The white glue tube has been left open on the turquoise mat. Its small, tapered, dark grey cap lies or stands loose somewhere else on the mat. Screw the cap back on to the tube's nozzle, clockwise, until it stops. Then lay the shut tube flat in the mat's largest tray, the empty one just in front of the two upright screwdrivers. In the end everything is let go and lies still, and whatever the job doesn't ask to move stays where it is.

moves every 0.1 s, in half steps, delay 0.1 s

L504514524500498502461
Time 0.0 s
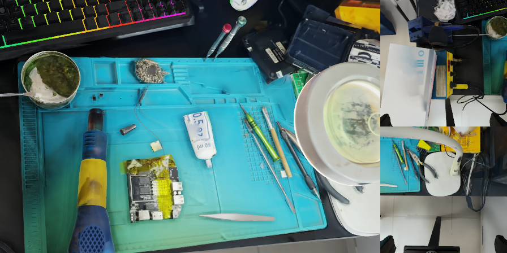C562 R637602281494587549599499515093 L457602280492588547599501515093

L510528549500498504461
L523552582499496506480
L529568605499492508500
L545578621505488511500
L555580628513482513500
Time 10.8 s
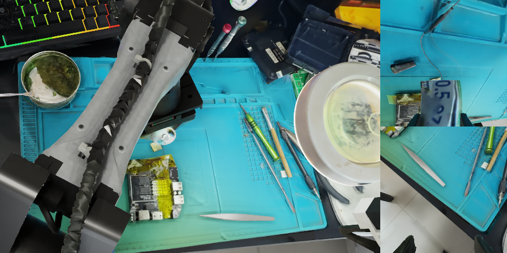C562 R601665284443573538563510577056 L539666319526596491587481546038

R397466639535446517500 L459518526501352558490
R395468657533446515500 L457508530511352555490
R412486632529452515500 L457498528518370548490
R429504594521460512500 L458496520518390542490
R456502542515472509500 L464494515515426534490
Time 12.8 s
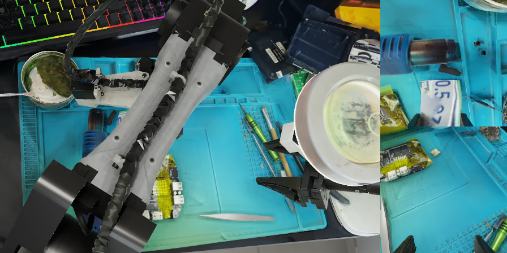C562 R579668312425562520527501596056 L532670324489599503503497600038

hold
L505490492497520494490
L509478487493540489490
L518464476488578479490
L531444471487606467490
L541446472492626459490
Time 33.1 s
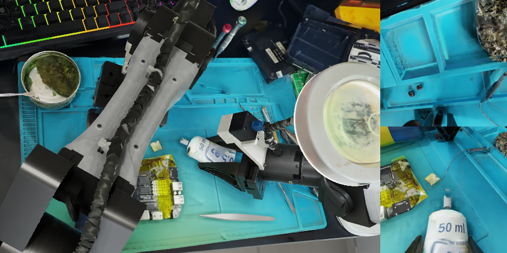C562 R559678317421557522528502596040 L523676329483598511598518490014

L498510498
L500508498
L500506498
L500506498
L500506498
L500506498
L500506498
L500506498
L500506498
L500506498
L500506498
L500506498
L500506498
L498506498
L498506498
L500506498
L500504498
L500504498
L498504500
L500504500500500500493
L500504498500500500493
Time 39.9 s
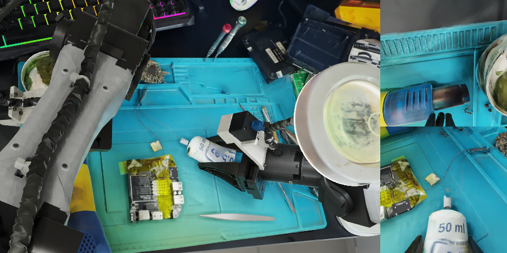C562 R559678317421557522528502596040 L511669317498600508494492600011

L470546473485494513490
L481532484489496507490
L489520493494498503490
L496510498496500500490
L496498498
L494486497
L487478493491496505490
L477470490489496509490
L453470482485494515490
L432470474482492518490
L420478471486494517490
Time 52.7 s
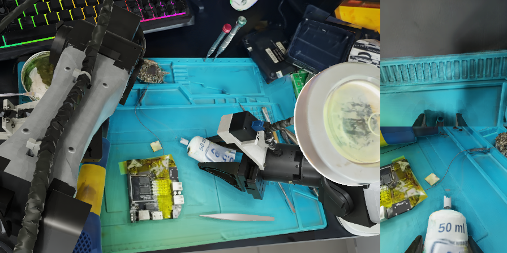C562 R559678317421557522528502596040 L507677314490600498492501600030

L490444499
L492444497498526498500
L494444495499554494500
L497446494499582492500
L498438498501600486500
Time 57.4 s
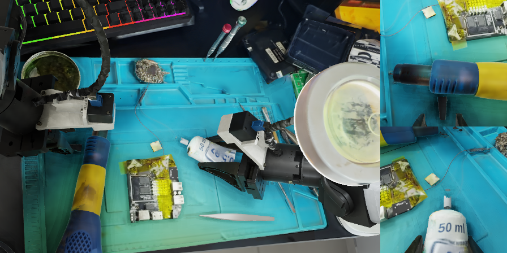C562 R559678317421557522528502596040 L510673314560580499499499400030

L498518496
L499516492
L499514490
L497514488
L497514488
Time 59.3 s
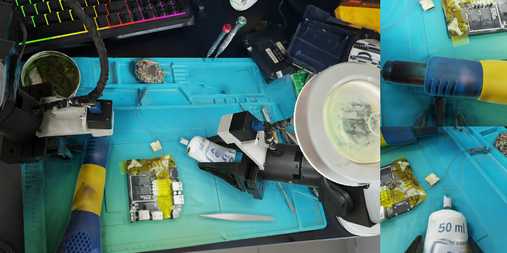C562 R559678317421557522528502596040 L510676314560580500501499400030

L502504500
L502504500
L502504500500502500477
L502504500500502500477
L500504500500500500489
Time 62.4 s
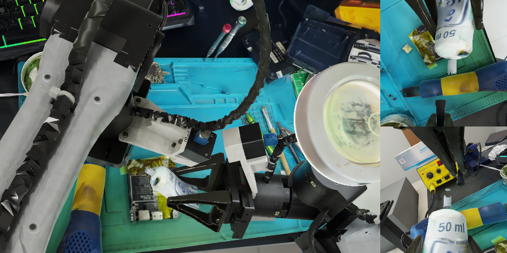C562 R539652294400508499503542591040 L524646302523597497470504405010

R498498496491498505500 L493454471514502521500
R502510504494502501500 L481458484509496511500
R502514504494504499500 L479460488508494505500
R501514506496504500500 L483460488506496503500
R502514504 L485460489506496501500
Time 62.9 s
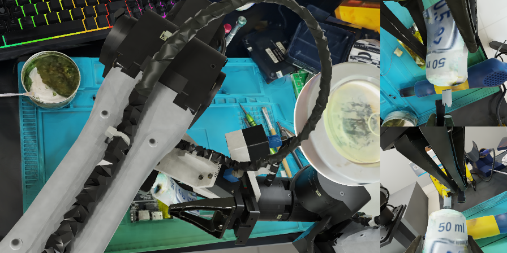C562 R538649292400503496497544590040 L526644298510599500465503406010

R502512504 L487460489506496499500
R502510504 L493462489506498497500
R502514502494502495500 L498472496505498494500
R500518500493500493500 L506484503505498494500
R500514500494500495500 L510498505
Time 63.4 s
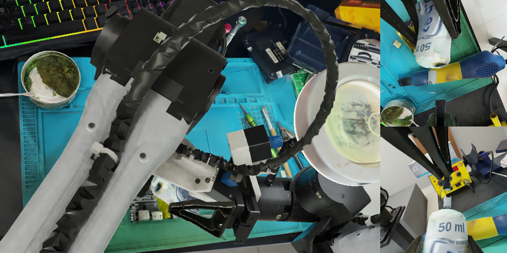C562 R538650292400502497498545589040 L524639296509600503466505406010

L507506507
R500494500 L505506507
R500492500 L504506504
R500492500 L504506504
R498492500 L502506504
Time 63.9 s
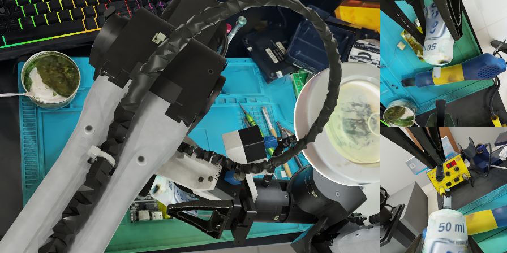C562 R538652292400504497499547588040 L524638297511599504467507406010

R498492500 L502506502
R500492500 L500508502
R500492500 L500508500
R500492500 L500506500
R498492500
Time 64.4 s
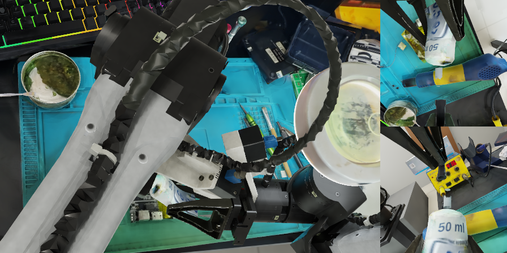C562 R538652292400504497499547588040 L525639297510599503467507406010

R500492500
R500492500
R500494500
R500494500
R500494500
R500494500
R500496502
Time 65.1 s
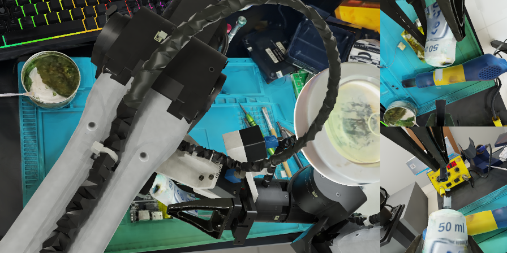C562 R538651292400504497499547588040 L525639297510599503467507406010

hold
L498504502497502494500
L498510504493504487500
L502512502491504485500
L504514502493504485500
L506512501495504489500
L504510498497504494500
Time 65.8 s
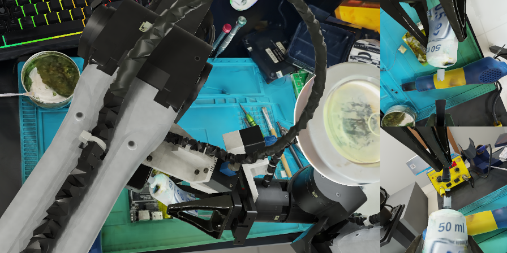C562 R538651292400504497499547588040 L525640298516599501467506406010

L500512498496504496500
L498512498
L496512498
L496510498
L498506500
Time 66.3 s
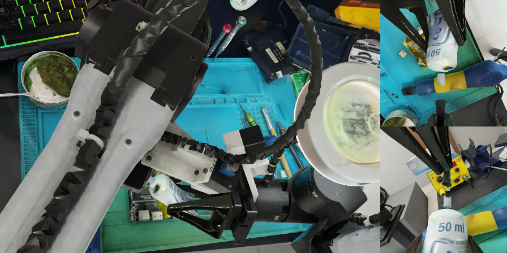C562 R538651292400503497499546589040 L525640297518598499466506406010

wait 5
L500500498
hold
hold
L502500498
L504500498
L506502497
L510504497
L514506495
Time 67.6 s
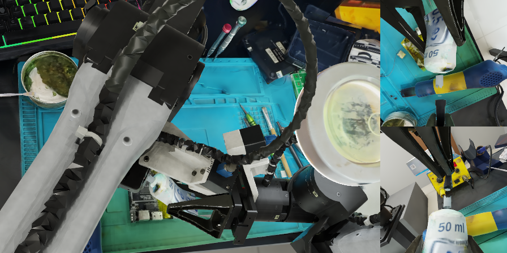C562 R538651293400503497499546589040 L525641298519598499465505406010

L514508495
L521512492
L529514489
R500496500 L525512490
R500494500 L515508493
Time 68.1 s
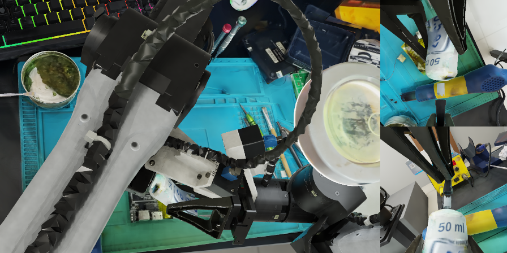C562 R538652293400504497499547588040 L527643297519598499465506406010

R500494500 L508504497
R500496500 L504502498
R500496500 L504502498
R500496500 L504502498
R500496500 L504502498
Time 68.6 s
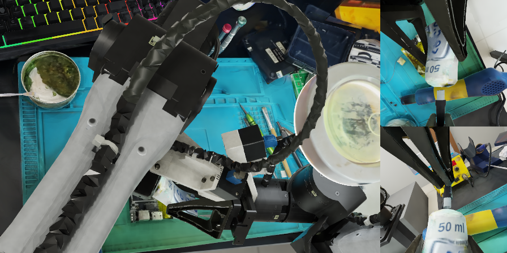C562 R538652293400504497499547588040 L529643297519598499466506406010

R500496500 L502502498
hold
hold
hold
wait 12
L500500500500500500520
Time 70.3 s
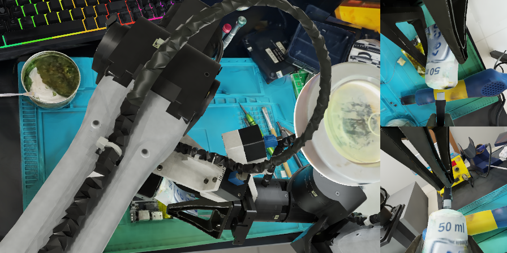C562 R538651293400504497499547588040 L529643296519598499466506406010

L500502500500500500520
L498500500500500500512
R500520498491500491500 L500494504
R500524498487500489500 L502492504
R500526498487500489500 L502492504
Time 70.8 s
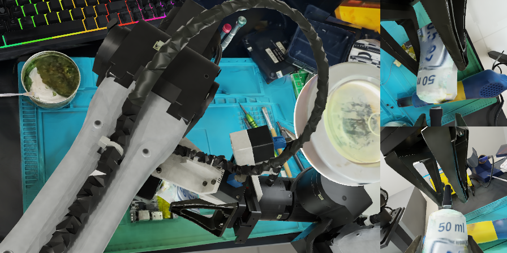C562 R538648293400499497497541591040 L529645296518598498466504406028

R500526500487500491500 L497490506496502482500
R500524500489500491500 L495490506489502463500
R500518498493500493500 L495488506483504446500
R500514500494500495500 L496490504482506438500
R500508500 L508488497480510432500
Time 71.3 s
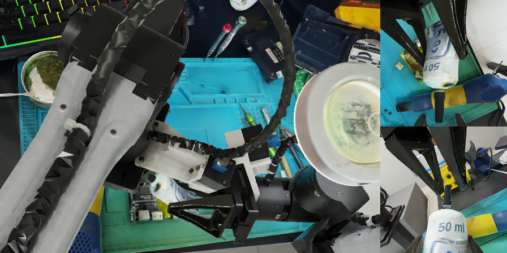C562 R538650293400503497499546589040 L527644297533594493468504405028

L519492492480512430500
L525492490479512428500
L523492488479512428500
L523488488479510426500
L522484484477508426500
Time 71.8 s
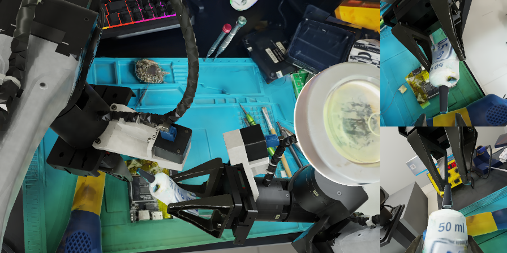C562 R538651293400504497499546589040 L527645298565573481467504406028

L522484482483506444500
L522482482489504463500
L520480484461478490500
L517484486425456509500
L511488487396436523500
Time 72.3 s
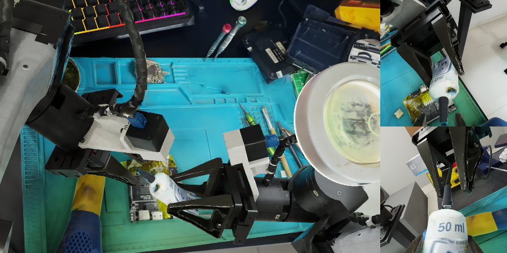C562 R538651293400504497499546589040 L530645297580554474470498405028

L509488491381426529500
L509488491372422532500
L509486493370420534500
L507488493368420536500
L507488493368420536500
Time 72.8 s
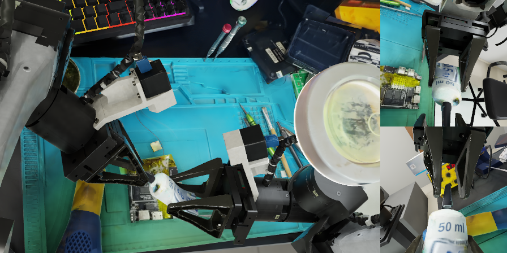C562 R538651293400504497499546589040 L530646297581553473518435426028

L507488493368418538500
L507488493368418538500
L505488492368418538500
L505488494368420536500
L505488494370420536500
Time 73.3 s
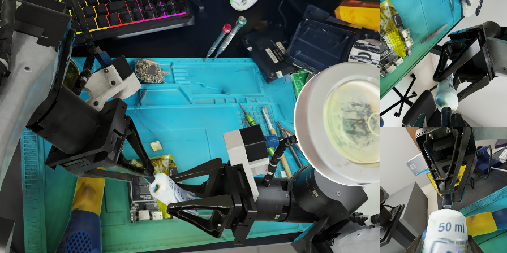C562 R538651293400504497499546589040 L530646296581552473556418508028

L505488494368418538500
L505488494368418538500
L505490494368418538500
L505490494368418538500
L503490492366420538500
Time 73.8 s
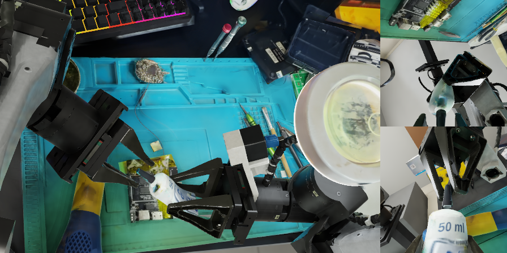C562 R538651293400504497499546589040 L530646296581552474547469583028

L503488492403442527500
L503488492438464516500
L503488492465480507500
L503488492480490502500
L503488492488494501500
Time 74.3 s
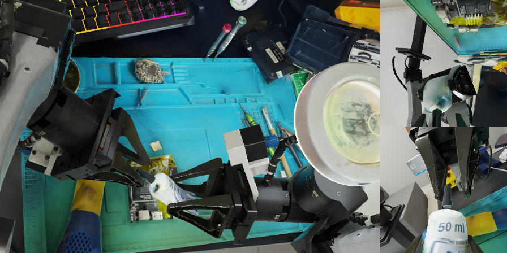C562 R538651293400504497499546589040 L530646296582551474522515596028

L503488492490496499500
L503490492494498499500
L501490492
L501492492
L501492494
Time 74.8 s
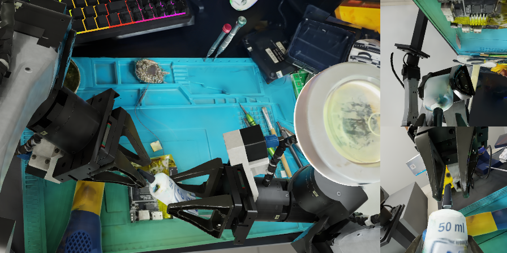C562 R538651293400504497499546589040 L531645296582550473519520596028

L500494496
L500494498
L500494498
L500496500
hold
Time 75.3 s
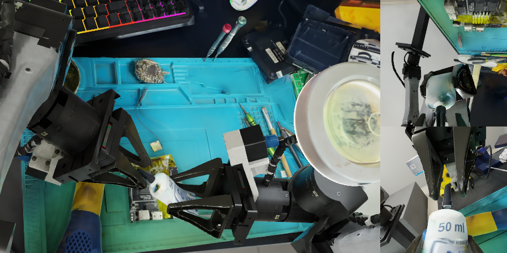C562 R538651293400504497499546589040 L531644295582550473519520596028

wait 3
L500506500
L500508502
L500508502
L500506504
L500506504500500500479
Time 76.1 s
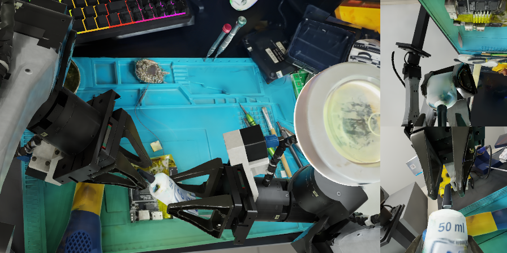C562 R538651293400504497499546589040 L531644295582550473519520596028

L500508504500500500479
L500506504502500500490
L500506502
L500506502
L500506502
L500506502
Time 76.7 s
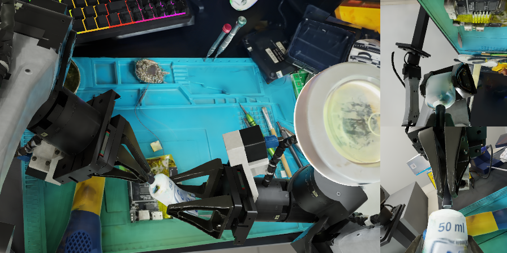C562 R538651292400504496498546589040 L531644295582550473519520596010

L500504502
L500504502
L500504502
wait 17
L504504498500504498500
L508506497502508496500
L508508497515516493500
R500496500 L510506497527522488500
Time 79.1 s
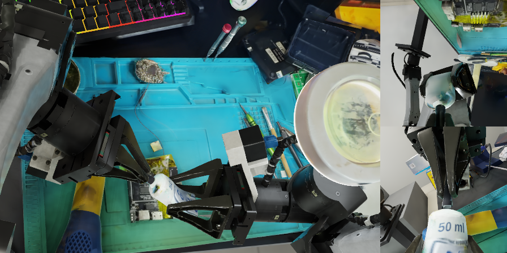C562 R538652292400504497499547588040 L531645296582550473521518596010

R500492500 L508502497558540479500
R498492500 L508502497585556472500
R498492500 L508502497606568466500
R498492500 L508502497616574460500
R498492498 L508500497620578459500
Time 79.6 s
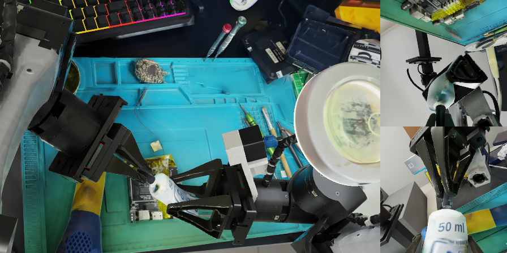C562 R538652293400505498500547588040 L531646296583549473544475586010

R498492498 L506500497624580459500
R498492498 L507500495624580459500
R498494496 L507500493624580459500
R499494494 L500500500500500500500
R499496494 L500500500500500500500
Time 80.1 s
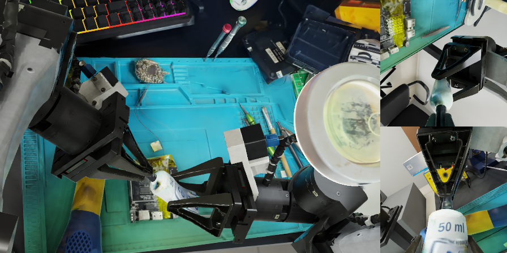C562 R538652294400504499501547588040 L531646297583549473555421527010

R499496494 L500500498490494503500
R499496494
R499496494
R499496494
R499496494
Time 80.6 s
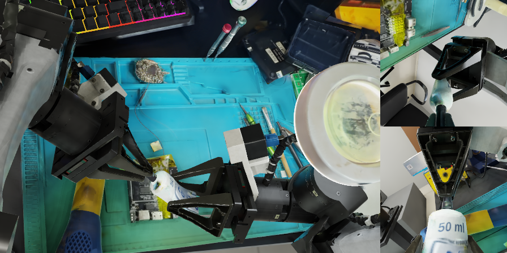C562 R538652293400504499501547588040 L531646296583549473555423532010

R498494496 L502500500508506499500
R498496496 L502500500510506497500
R498496496 L502500498521514494500
R498496496 L502500498531520491500
R498496496 L502500498560534481500
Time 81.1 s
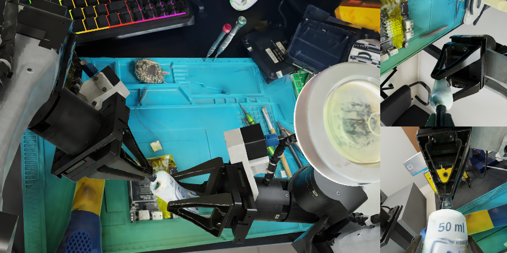C562 R538652293400504499501547588040 L531646296583549473555420524010

R498496496 L502500498581548475500
R498496496 L502500498599558471500
R498496496 L504500498609564468500
R498496496 L504500498614568466500
R498498496 L504500498618570467500
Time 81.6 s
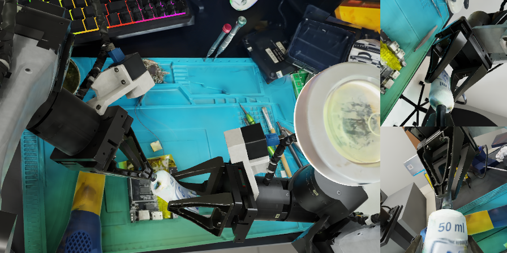C562 R538651294400504498501546589040 L531646296584548474540413470010

R498498496 L500500500500500500500
R498498496 L500500500500500500500
L500500500492496503500
hold
hold
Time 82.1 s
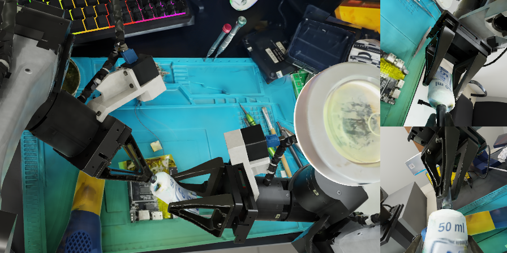C562 R538651293400504497499546589040 L531645296584547473531418452010

L502500502519510494500
L502500502535520489500
L502500502550528484500
L504500502558532481500
L500500500500500500500
L500500500500500500500
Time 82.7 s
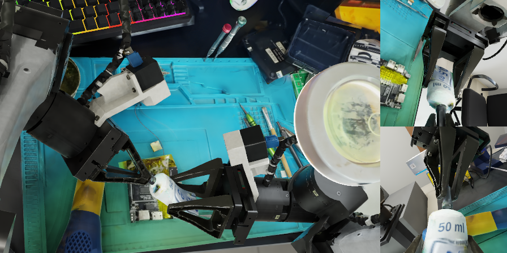C562 R538651293400504497499546589040 L531645295584547472522425438011

hold
R500502504
R500502504
R500502504 L500500500500500500519
L500500500500500500519
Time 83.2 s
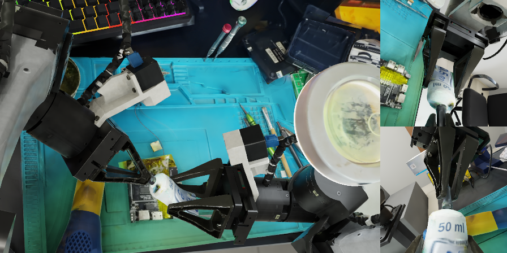C562 R538651292400504496499546589040 L531645295584547472522425438013

R502504504 L500500500498500500513
R505514511
R505512511
R505514511
R505512509 L502498498533518491500
R503512506 L504500498568536484500
R504512504 L504500498597552477500
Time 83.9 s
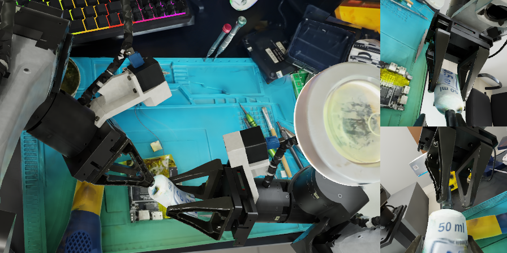C562 R537649292400503496497545589040 L531645296584547473518429432029

R504512504 L504498498613560474500
R502510502 L500494500589554496500
R502510502 L498486502562542520500
R500510500 L498480504541532538500
R500508500 L496478500528524549500
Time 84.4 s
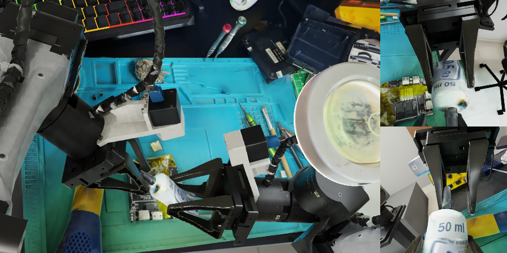C562 R538650292400503496498545589040 L532649296576558471490467406029

R498508498 L492478495516516544500
R498508498 L491482491508510539500
R498504498 L491484491504504524500
L486488495501500516500
L486490495497498510500
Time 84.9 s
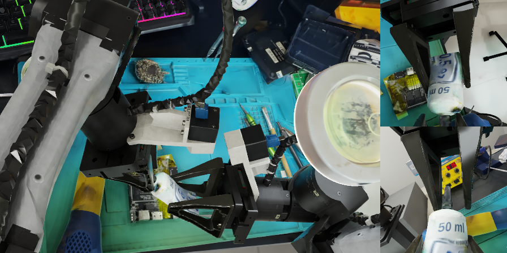C562 R538651293400503497499546589040 L533647296558576471485475404029

L490486497499496506500
L494486499
L496486500
L498486500500496500477
L498486500500498500477
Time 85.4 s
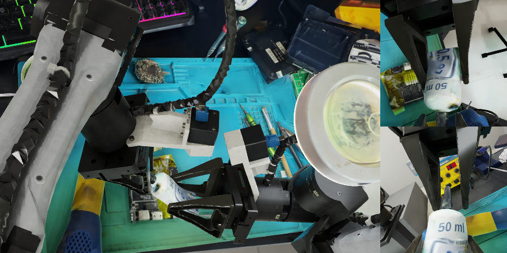C562 R538651293400503497499546589040 L532648295555578470486473405023

L500486500502500498490
L500488500
L502490500
L502490500
L502490500
L502490500
L502492500
L502492500
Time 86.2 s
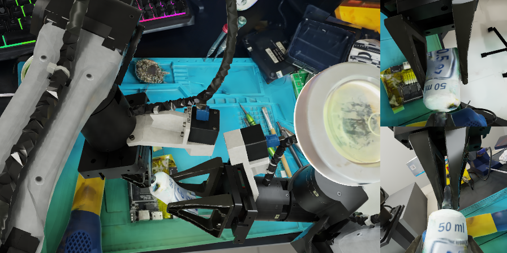C562 R538650293400503497499545589040 L532647295555578470486473405010

R502504498 L502492500
R502504498 L502494500
R502506498 L502494500
R502506498 L502496502
R502506500
R502508500
R502508500
R502506500
R502506500
R502506500
R502506500
R502506500
R502506500498500498522
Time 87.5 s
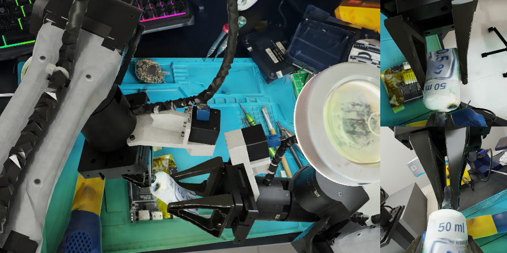C562 R538650293400503497498545589040 L532646295555578470486473405010

R500506500498500498522
R500502500500500500514
R498486504506500505500 L496514496
R515478509509500507500 L494520495495500506490
R531474513509500507500 L494520495495500506490
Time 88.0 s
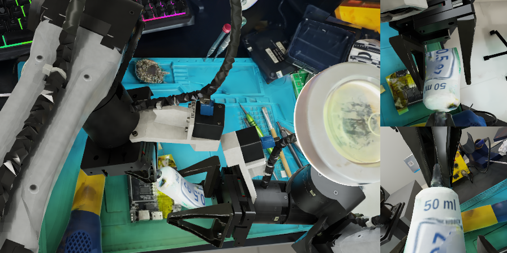C562 R538653292400506497500549587061 L533644296557577472486476404010

R560466507507500507500 L494520495495500506491
R579456497509498507500 L494518497495500506491
R568450458511498509500 L494516495495500506491
R546454420513496509500 L494514497495500506491
R523466398511492507500 L506524523504496502491
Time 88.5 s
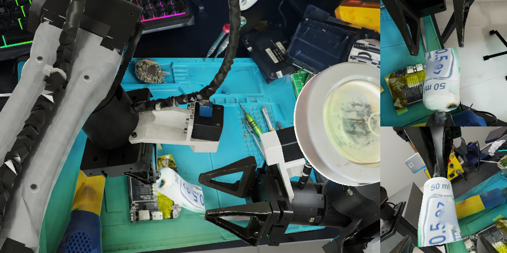C562 R551651291400507500504551586061 L533644295557577472486475404010

R513466405513494507500 L518532550512494499491
R505466448515498509500 L540542590525488492491
R502468482515502509500 L555548622533486487490
R498472504513502509500 L576542652546482480491
R498476504511502509500 L589530673555480473491
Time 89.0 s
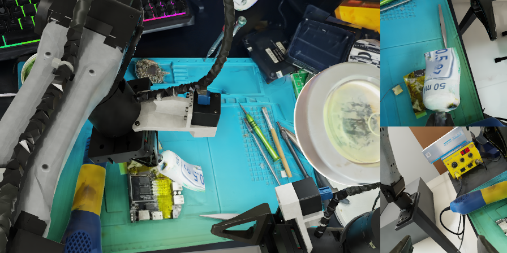C562 R554649277400507496500550586061 L535652306559578481491483402010

R498476502511502507500 L593518665553484471491
R498478502509502507500 L592510653549486470491
R498482502508500505500 L588510641541490472491
R498486500506500505500 L587516628535492473491
R498490498 L584520616531496473491
